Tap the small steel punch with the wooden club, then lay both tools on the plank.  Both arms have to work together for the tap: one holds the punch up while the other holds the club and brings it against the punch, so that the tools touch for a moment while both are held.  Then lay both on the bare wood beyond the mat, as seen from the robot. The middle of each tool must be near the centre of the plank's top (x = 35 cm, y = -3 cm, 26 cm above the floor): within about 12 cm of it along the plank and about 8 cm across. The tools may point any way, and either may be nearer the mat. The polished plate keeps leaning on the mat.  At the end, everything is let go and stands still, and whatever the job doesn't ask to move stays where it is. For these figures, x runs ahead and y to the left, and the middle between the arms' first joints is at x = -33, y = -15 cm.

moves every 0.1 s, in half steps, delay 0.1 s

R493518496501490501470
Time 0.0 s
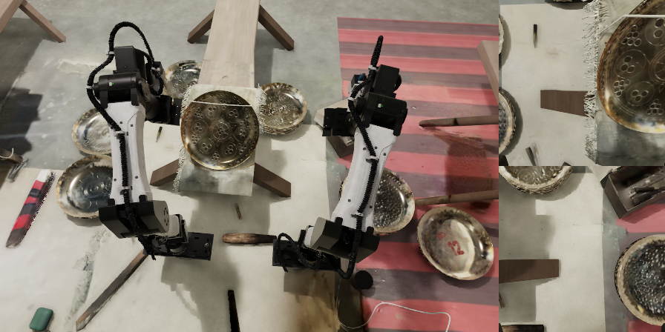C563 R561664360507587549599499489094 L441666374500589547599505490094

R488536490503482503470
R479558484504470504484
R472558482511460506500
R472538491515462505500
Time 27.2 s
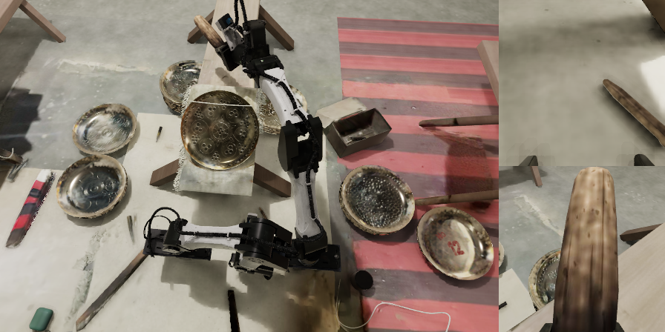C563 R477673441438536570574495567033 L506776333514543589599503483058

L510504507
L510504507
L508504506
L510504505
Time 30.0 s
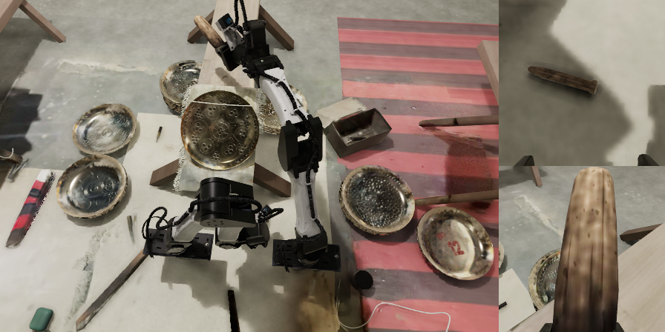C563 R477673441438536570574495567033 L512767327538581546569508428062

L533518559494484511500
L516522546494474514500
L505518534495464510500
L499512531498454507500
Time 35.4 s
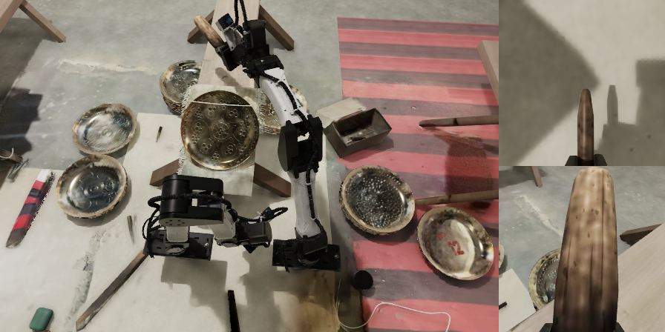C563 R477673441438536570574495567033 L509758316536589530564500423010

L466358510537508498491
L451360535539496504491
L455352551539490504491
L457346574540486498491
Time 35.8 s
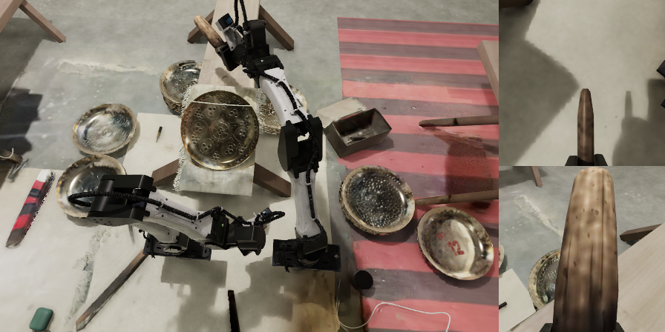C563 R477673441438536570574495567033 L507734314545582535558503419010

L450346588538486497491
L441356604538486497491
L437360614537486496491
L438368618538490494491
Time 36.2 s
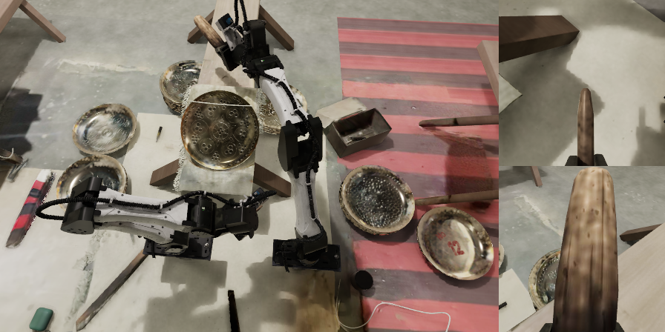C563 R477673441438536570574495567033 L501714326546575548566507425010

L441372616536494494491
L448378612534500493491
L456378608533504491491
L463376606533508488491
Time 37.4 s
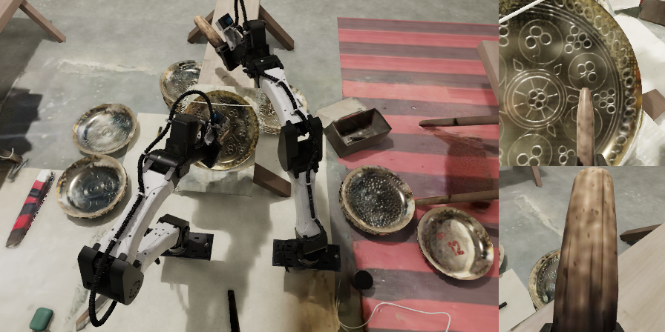C563 R477673441438536570574495567033 L479688370544561566578510439010

L482396577543502493491
L483398576544502494491
L483398582544502494491
L473396597546498493491
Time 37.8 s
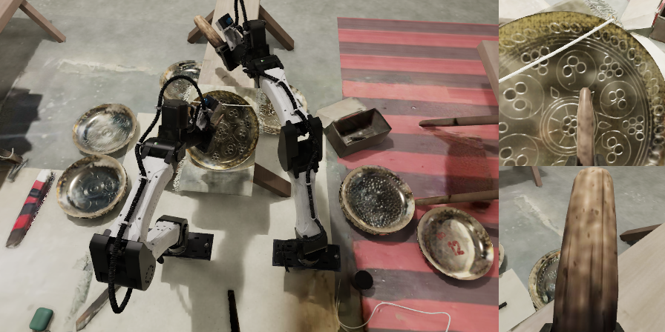C563 R477673441438536570574495567033 L475684381545556570580509441010

L478402581544500497491
L478402581544500497491
L476402586547500497491
L469402598547498497491
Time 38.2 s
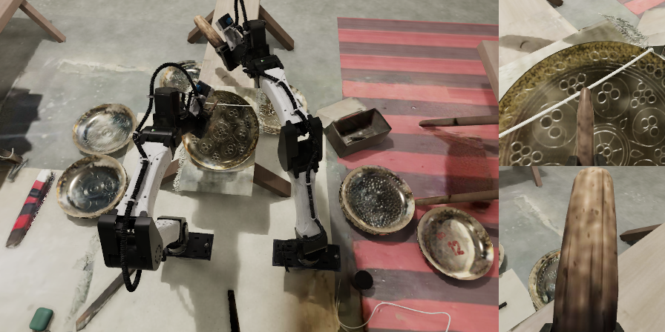C563 R477673441438536570574495567033 L471681392545550574582509443010

L473408583544498500491
L475406581545498501491
L473404585547498500491
L464408599547496500491
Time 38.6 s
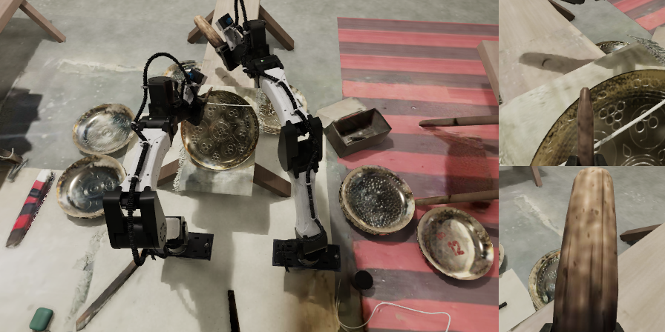C563 R477673441438536570574495567033 L467680402545545577583509445010

L469412584542496501491
L470412583542496501491
L470410585544496500491
L464412599544496500491
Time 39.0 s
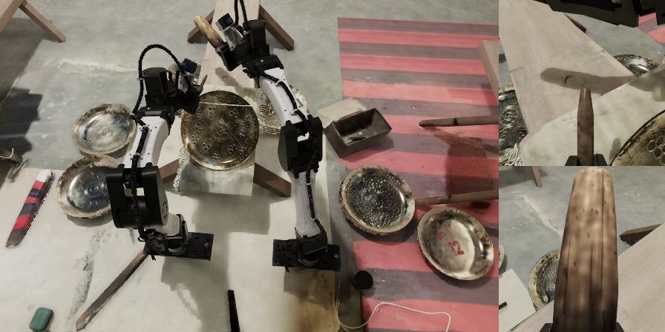C563 R477673441438536570574495567033 L463680413545539580584510447010

L468418582540494501491
L469420581540494501491
L469418584541494500491
L464418594542494499491
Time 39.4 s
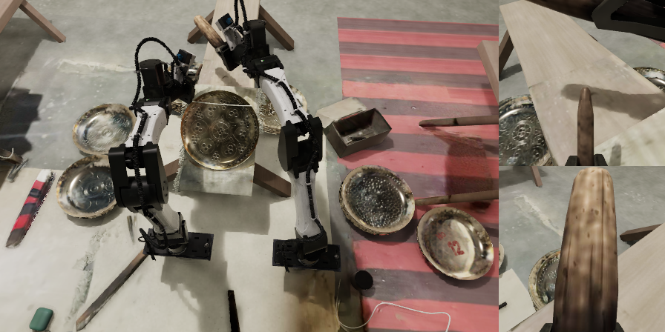C563 R477673441438536570574495567033 L458680425545534583585512449010

L466422581538494500491
L472422570537494501491
L477416560537494501491
L478416556535494503491
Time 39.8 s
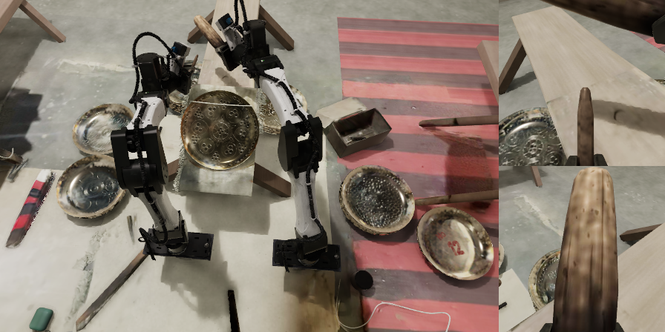C563 R477673441438536570574495567033 L454681436544528585586512451010

L477422549532494502491
L479424542531494504491
L482426536530494502491
L483426535530494502491
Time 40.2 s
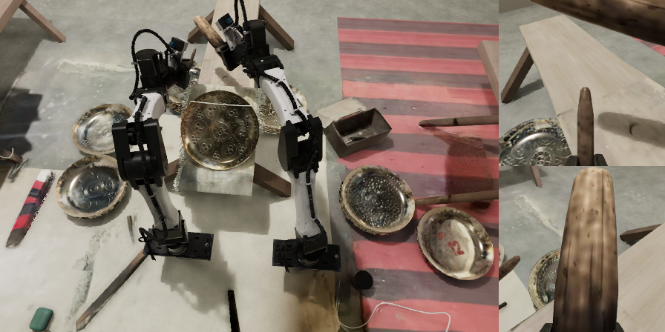C563 R477673441438536570574495567033 L452681441544525586587513452010

L485426533528494504491
L483428535528494504491
L482428533528494504491
L484428526528494504491
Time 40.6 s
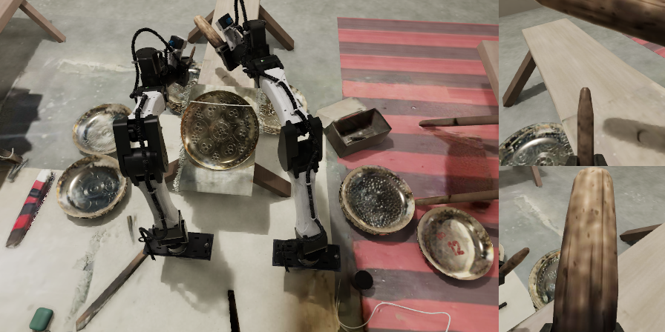C563 R477673441438536570574495567033 L452681444544523587587513453010

L487426521527494505491
L488426517527494505491
L488426517524494505491
L488426517524494505491
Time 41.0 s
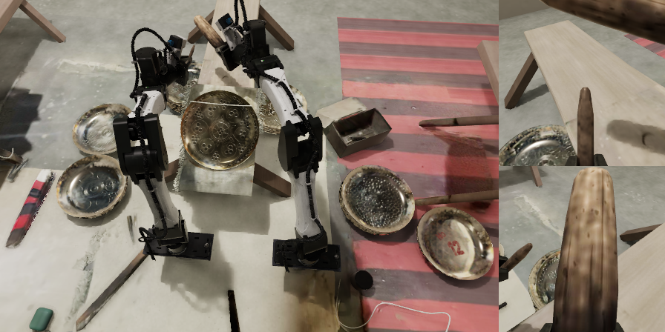C563 R477673441438536570574495567033 L451681445544522587587514453010

L488428517524494505491
L490436512521494505491
L491458508514496503491
L493476504508496503491
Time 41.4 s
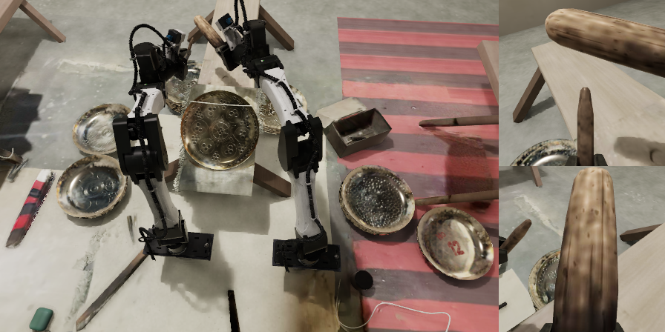C563 R477673441438536570574495567033 L451674447543515589587519454010

L493484501504496502491
L494490500
L496492498
L499492499
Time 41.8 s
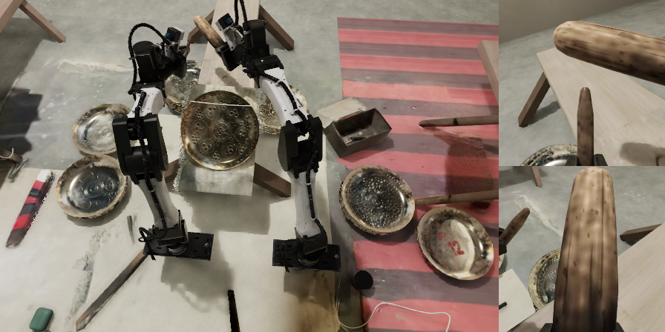C563 R477673441438536570574495567033 L450673447542514590588520456010

L500492497
L502494496
L502494496
L502494496
L502494496
L502494496
L503496497
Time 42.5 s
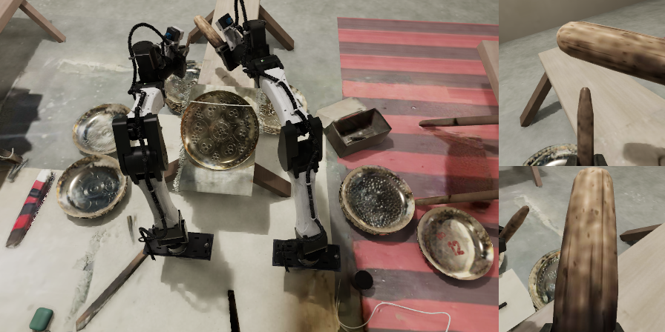C563 R477673441438536570574495567033 L450673447541514590588520456010

hold
hold
L501504499
L501504499
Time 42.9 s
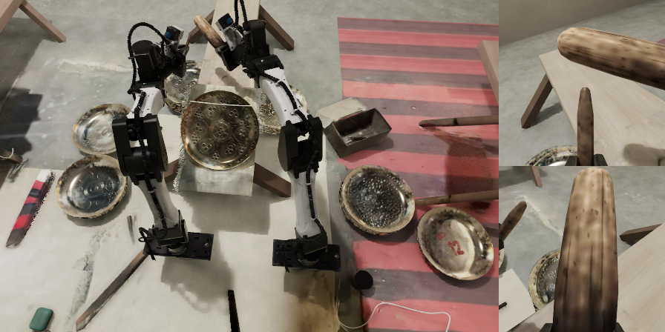C563 R476673441438536570574495567033 L450672447541513590588520457010

L501504499
R485492490 L501504499
R474486481 L501504499
R467480476 L501504499
R467482473
R475484477 L501504499
R488488481 L501504499
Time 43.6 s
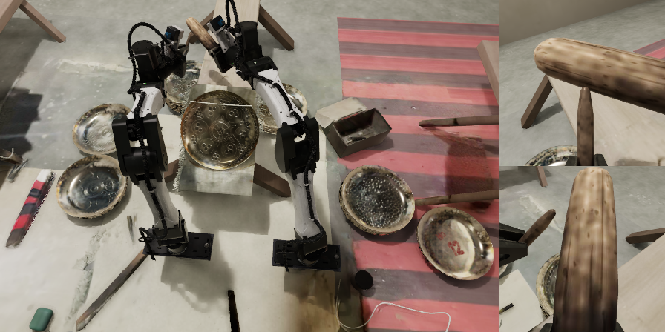C563 R471672439437536569573494569033 L450672447541513590588521457010

R493494484 L501504499
R492502486 L501506501
R491512487 L501506501
R489520488 L501504501
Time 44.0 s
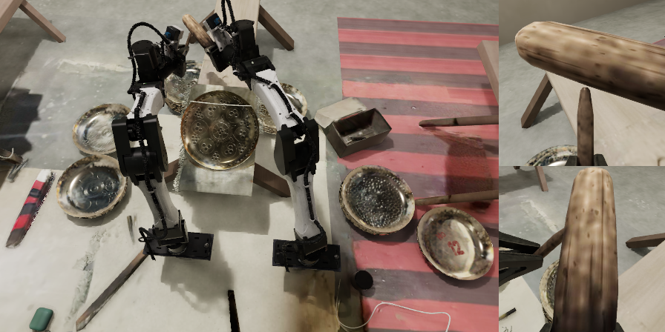C563 R468669437438534570573494568033 L450672447541514590588520457010

R489524488 L501504501
R489522488
R490520490
R490518493
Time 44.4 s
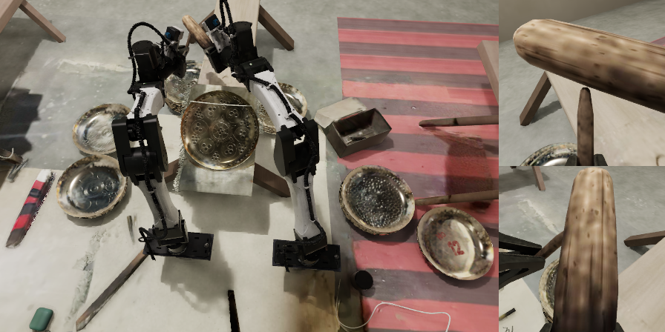C563 R468669436439534571574493567033 L450672447541514590588520456010

R490518493
R490520493
R492518491
R493518493
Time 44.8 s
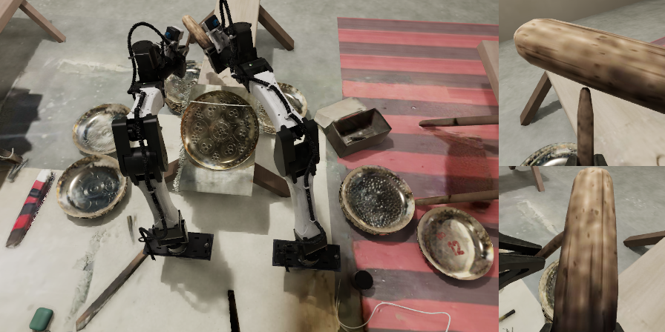C563 R468670436439534572575494566033 L450672447541514590588520457010

R493516493494496497490
R493516493494496497490
R493516493494496497490
R495516494494496497490
R495516494496496498490
R495514494496496498490
R495514494496498498490
R495514494496498498490
R496514496
R496514496
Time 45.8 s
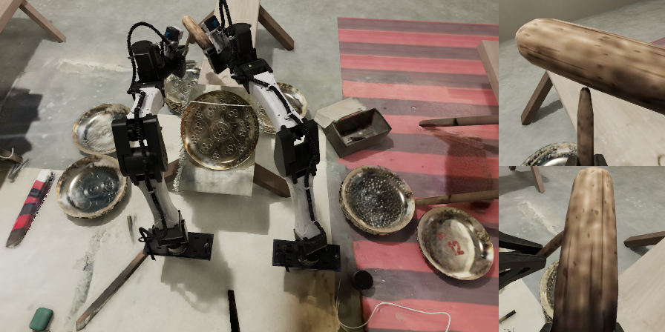C563 R468670436439534572575494566033 L449672447541514590588520457010

R497514497
R499514499
R499512499
R499512499
R499512499
R499510499
R499510499
R499508499 L501494499
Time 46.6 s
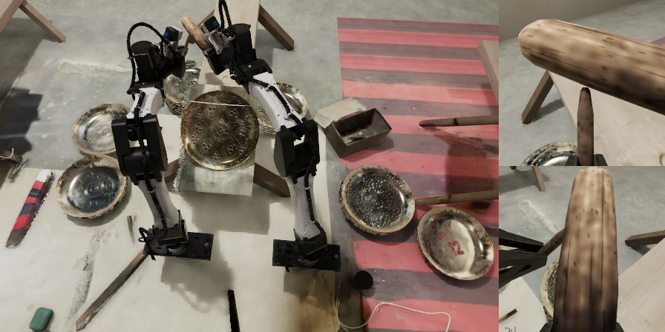C563 R467670436439534572575494566033 L449673447540515590588520457010

R499508499 L501494499
R525510515 L501494499
R549514531 L501494499
R572516548 L501496499
R568516549 L501496499
R562518557500506497490 L507508502493496501491
R553508565504512499490 L513530502477490502491
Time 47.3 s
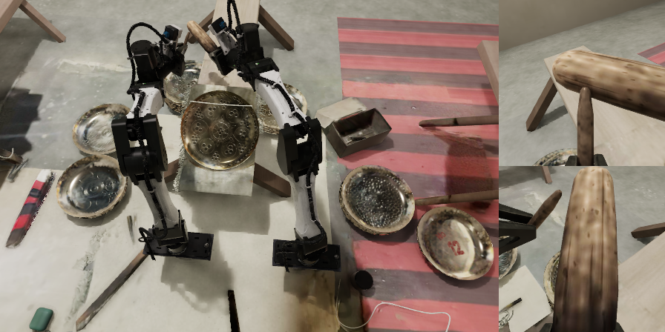C563 R473675436437540566572499569033 L449670448540511591588522458010

R560492578510520499490 L520550503462482503491
R568484587514526500490 L520564506447476505491
R582490593513532499490 L515574505439470505491
R592504598510538496490 L510588505432466506491
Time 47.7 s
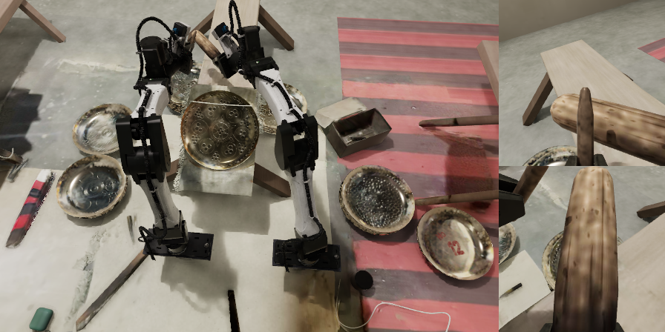C563 R475683440438546564573503568033 L455670450536519591590520461010

R593518594506542495490 L507612502426464506491
R592526589504546493490 L504634499419464504491
R589530581503546494490 L503650494414464504491
R587528578504546493490 L502652490414464504491
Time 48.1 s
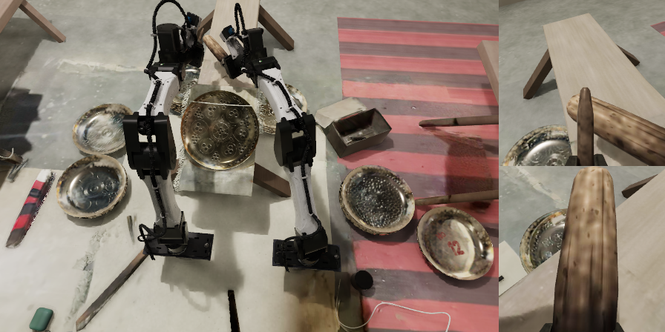C563 R481693445448555565580504560033 L461675454524538589594515468010

R585528576504546493490 L503646483414464504491
R587530578504546493490 L505644476414466504491
R582532576504544493490 L504646472416468504491
R578530575507540493490 L498646463419472504491
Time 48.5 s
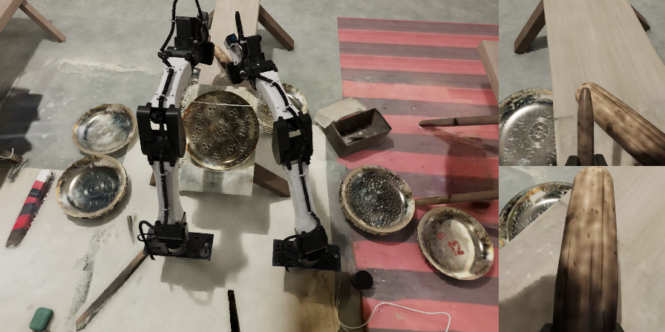C563 R484705448457563565585505552033 L465684459515559579597507477010

R573516569511536495490 L492638453428476505491
R567500566514532495490 L486628447436480505491
R563488564517528498490 L483614447446484507491
R563494564516528496490 L485600451454488507491
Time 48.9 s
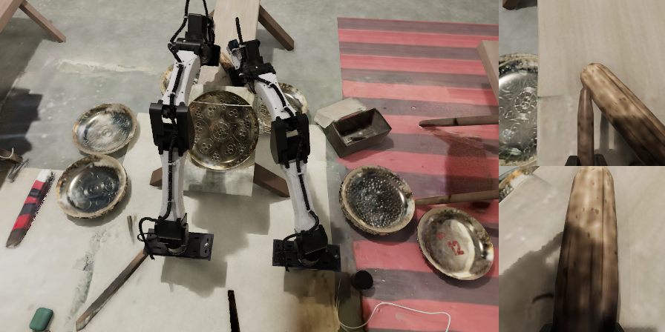C563 R485710449461566564588506548033 L467695460510572569598503482010

R562498560516526496490 L487590457459490506491
R563500559516526496490 L489582459462492506491
R562500557514526495490 L487572460464492506491
R562506557514526495490 L487572457466494507491
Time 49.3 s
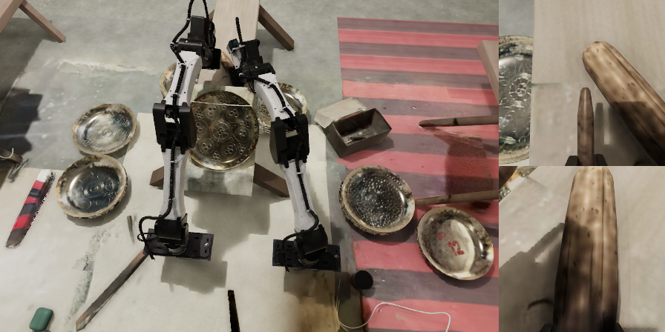C563 R485710450461566565588505547033 L467700460509576564599501485010

R562512557514526495490 L487574457467494506491
R562514557514524495490 L489572459469494507491
R562514557514524495490 L487574460469494507491
R562518557514526495490 L487576460469496507491
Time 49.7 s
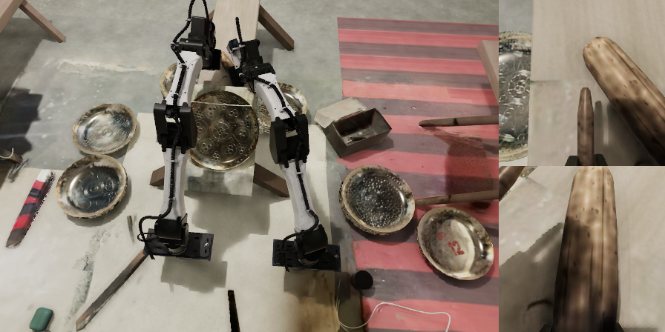C563 R485710450461566565588505547033 L467701459509577564599501485010

R562518557514526495490 L487576460469496507491
R562518557514524495490 L487576460469496507491
R563518556511524495490 L487576460469496507491
R562518554511524495490 L487576460469496507491
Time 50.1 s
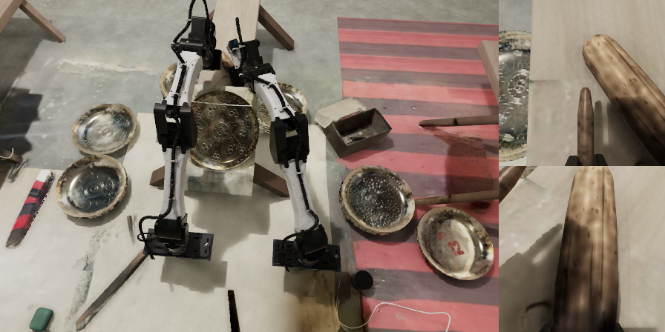C563 R485710450461565565588505547033 L467701459509577564599501485010

R562516554511524495490 L487576460469496507491
R562516554511524495490 L487574460469496507491
R559514549511524495490 L487568460470496506491
R554508537509522495490 L489552461474496505491
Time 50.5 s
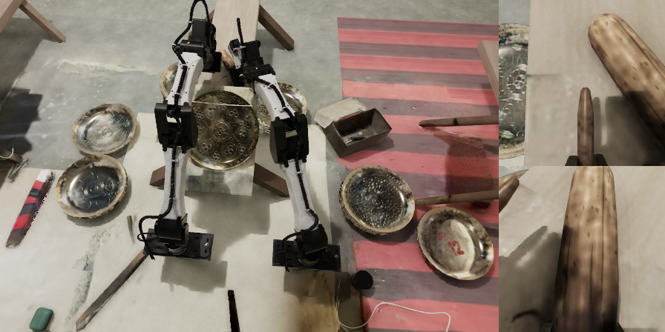C563 R487712454463563568590504544033 L466707458507580559599502486010

R543508525504516493490 L493530466481498504491
R526508516503512494490 L495514474489498502491
R519508512503508494490 L496506481493500501491
R517508509502508496490 L499492490
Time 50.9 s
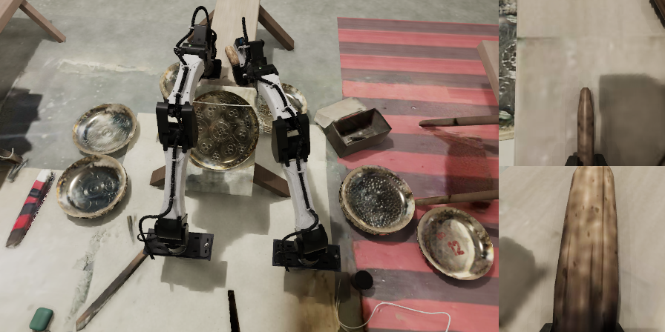C563 R490712456467562571592503540033 L465711455505584554599503487010

R514508509502506496490 L499492490
R511508506 L499492490
R510508505 L499492493
R508508503 L500492494
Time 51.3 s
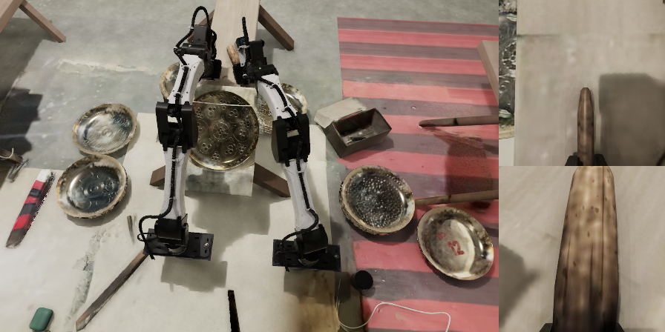C563 R491712457469562572593502538033 L465711455505584553599503487010

R507508502 L499492496
R504508502 L499492496
R503508500 L500492497
R501506499 L500492500
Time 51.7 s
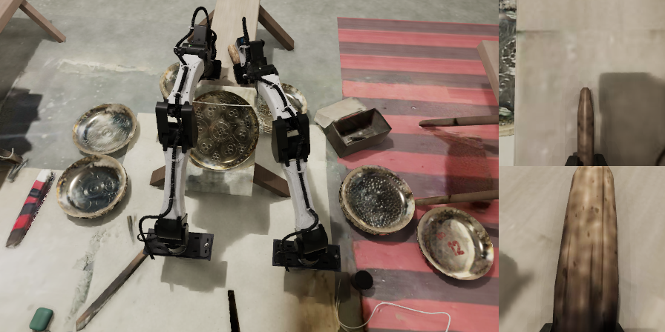C563 R492712457470562573593501537033 L465712454505585553599503487010

R501506499 L501492501
R501508499 L501492501
R501506499 L500492503
R501506499 L501492504
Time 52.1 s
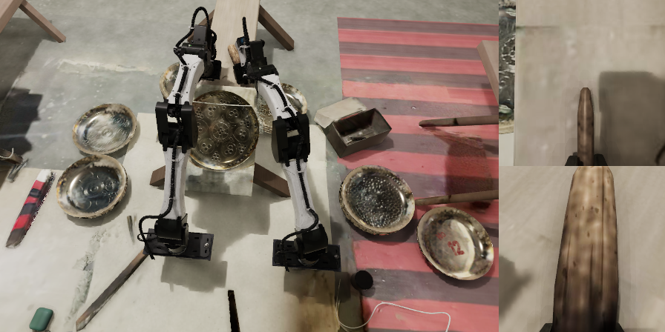C563 R492712457470562573593501537033 L465712454505585552599503487010

R501506499 L501492504
R501506499 L501492504
R501506499 L501492504
R501506499497498500528 L501492504501500499523
R501506499497498500528 L501492504501500499523
R501506499497498500525 L501492504503500500518
R495502491 L501496507
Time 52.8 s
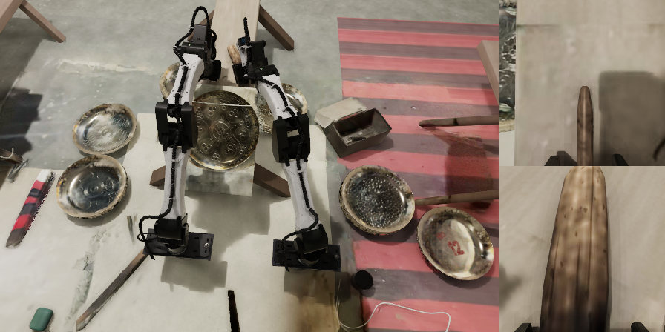C563 R494712459471561574593501536059 L465711453505585552599503487032

R489500488 L501498507
R486502488 L501498507
R488502487 L500498506
R489502488 L501504504
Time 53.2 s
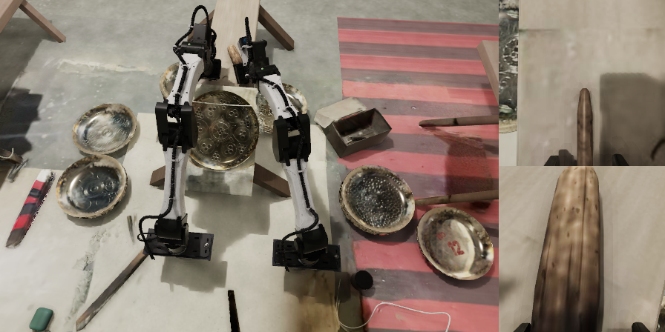C563 R494712459471561574593501536059 L465710454505585552599503487032

R489502488 L500506503
R488490490499498501500 L499496501
R488476490 L497486500503500500500
R486454491505498506500 L495466494504500499500
R480430491511498509500 L491454484504498499500
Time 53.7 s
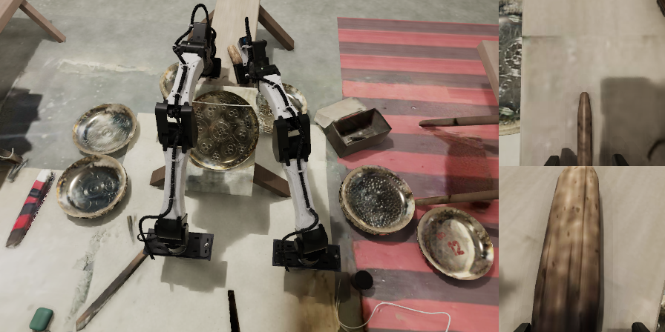C563 R494712458471562573593501536059 L465709454505584553599503487032

R478396482518500513500 L481424471510498499500
R478360471525500518500 L476396457514500498500
R478362474525500518500 L481416465511500498500
R493336469529500517500 L475412474514500498500
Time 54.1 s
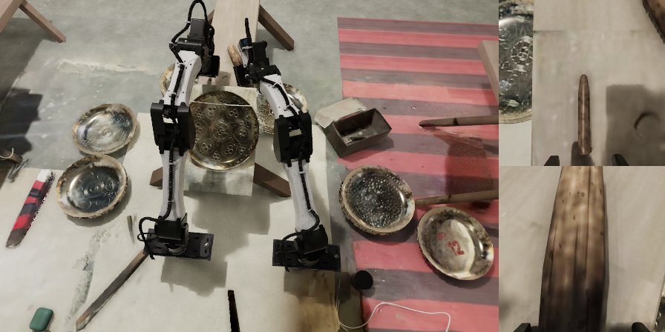C563 R494712453471565571593502536059 L464697448505582557599503487032

R492340486532498517500 L478456488510500499500
R492346494533498515500 L482488490
R488352508535500517500 L489502494
R503344486532500514500 L483472485504502499500
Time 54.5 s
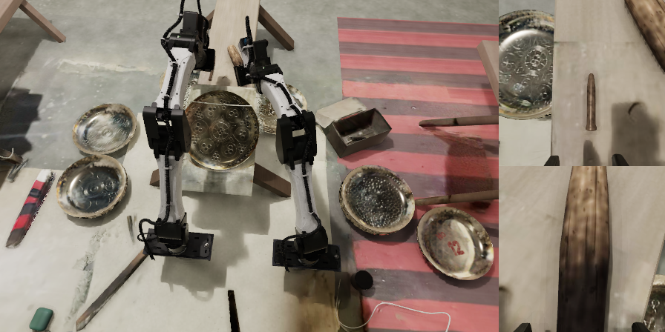C563 R495707450471564571593502536059 L462691447505581559599503489032

R503352486531500512500 L483468488506502500500
R502350490532498514500 L485470490506502500500
R493354501535498514500 L489480491
R499370499531498512500 L490488490
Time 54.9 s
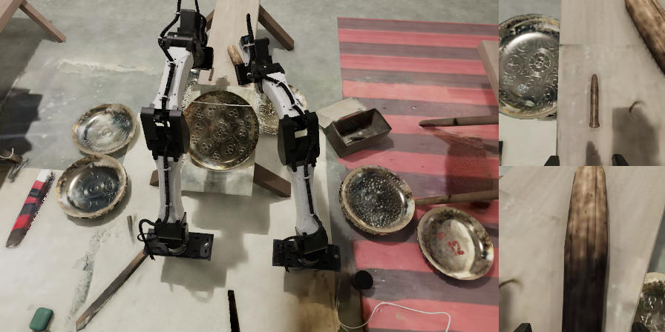C563 R495703448471564572593502536059 L461688446504579561599503489032

R503380494527498511500 L491488487
R506376492528498509500 L488484484
R507370490528498509500 L486478483
R510368488528498509500 L485474481
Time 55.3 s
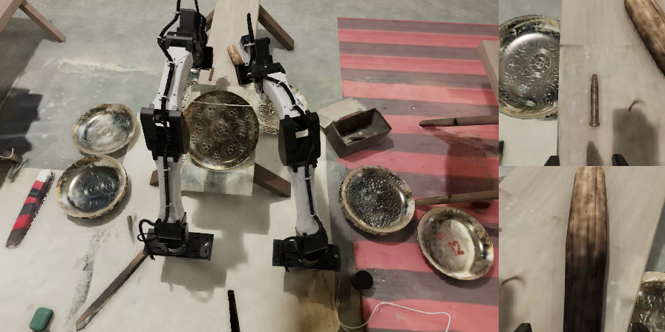C563 R496702447471564571593502536059 L461687445504579561599503489032

R510370488527498508500 L486472483
R512378486525498506500 L489468483
R507386490524496508500 L489468486
R504394493524498508500 L492472488
